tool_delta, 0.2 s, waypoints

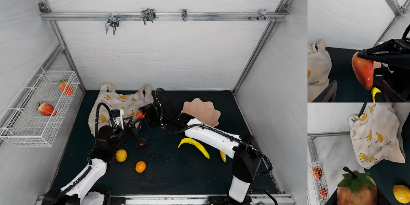R -51 651 488, -67 48 56, 37 88 -31, 49. L -84 659 455, 59 5 80, 72 -47 -51, 68. Camera 902, 0 76 65, 100 -1 0

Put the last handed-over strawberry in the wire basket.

R500500500500500500493 L515508525497506502500
